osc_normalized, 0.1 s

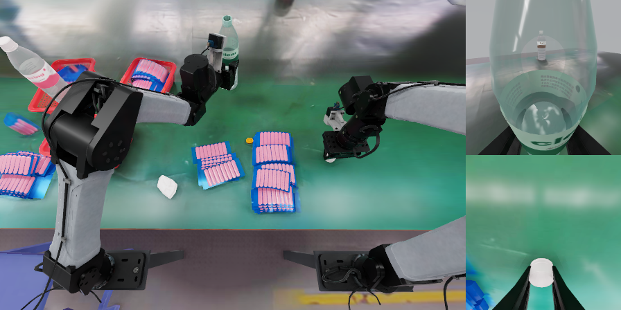R 296 -293 16, -4 0 -100, 5 -100 0, 30. L 586 12 106, 89 -45 -11, -45 -89 0, 53. Camera 58 -6 553, 41 1 -91, 0 -100 -1

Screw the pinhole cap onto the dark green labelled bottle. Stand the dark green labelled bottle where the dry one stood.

[0.000, 0.001, 0.103, -0.002, -0.042, 0.000, 1.00, 0.000, 0.001, 0.004, 0.010, 0.019, 0.000, 0.75]
